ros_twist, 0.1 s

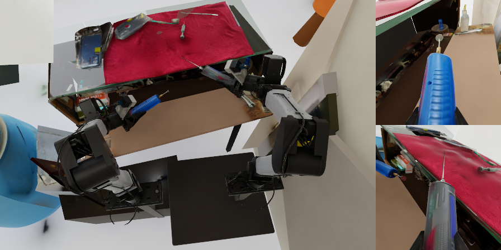R 346 -141 262, 54 80 -26, 84 -48 25, 31. L 304 177 172, 52 -79 -31, -85 -49 -18, 37. Camera -165 25 889, 46 -3 -88, -11 -99 -2

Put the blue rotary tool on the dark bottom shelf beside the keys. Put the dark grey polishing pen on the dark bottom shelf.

right_twist: {linear: {x: -0.026, y: 0.037, z: -0.109}, angular: {x: 0.08, y: -0.01, z: 0.46}}
right_gripper: {position: 0.000}
left_twist: {linear: {x: 0.071, y: 0.040, z: -0.127}, angular: {x: -0.09, y: 0.08, z: -0.02}}
left_gripper: {position: 0.000}
